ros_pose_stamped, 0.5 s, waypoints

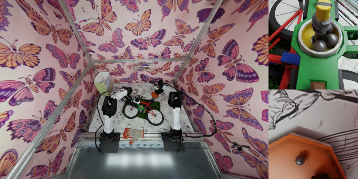R 522 -256 18, 25 10 -96, 35 -94 0, 9. L 266 31 142, -44 -67 -60, -83 55 -1, 36. Camera -116 49 883, 64 1 -77, 0 -100 -2
right_pose: {position: {x: 0.5215, y: -0.2563, z: 0.0181}, orientation: {x: -0.975, y: -0.175, z: -0.134, w: 0.026}}
right_gripper: {position: 0.0088}
left_pose: {position: {x: 0.2655, y: 0.0308, z: 0.1417}, orientation: {x: 0.421, y: -0.788, z: 0.215, w: 0.393}}
left_gripper: {position: 0.0360}

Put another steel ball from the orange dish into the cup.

right_pose: {position: {x: 0.5213, y: -0.2565, z: 0.0180}, orientation: {x: -0.975, y: -0.175, z: -0.134, w: 0.026}}
right_gripper: {position: 0.0050}
left_pose: {position: {x: 0.2681, y: 0.0249, z: 0.1417}, orientation: {x: 0.357, y: -0.812, z: 0.179, w: 0.425}}
left_gripper: {position: 0.0320}
